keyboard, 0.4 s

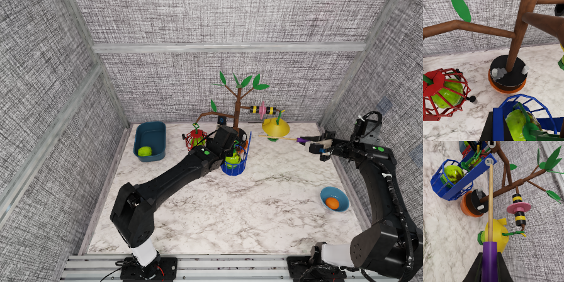R 332 572 479, -70 39 60, 9 -79 61, 16. L 36 635 533, 13 54 83, 99 -1 -14, 4. Camera 887, -1 77 64, 100 1 0

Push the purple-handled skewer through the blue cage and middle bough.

R> x16 L> r6 w1 x4
